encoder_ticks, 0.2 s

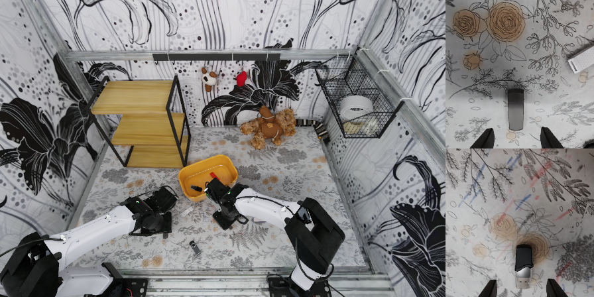R joints 48 97 62 -45 1 6, 223 -64 49, 14 13 -98, 66 -75 0, 44. L joints -39 76 44 -49 -5 -47, 195 171 53, 20 0 -98, 12 -99 3, 44. Camera -111 -72 883, 63 2 -78, 0 -100 -3
2591,3151,2755,1538,2065,2117,44,1609,2908,2554,1490,1987,1519,44

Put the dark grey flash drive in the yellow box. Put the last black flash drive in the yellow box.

2591,3151,2755,1539,2065,2117,44,1612,2918,2552,1488,1974,1522,44
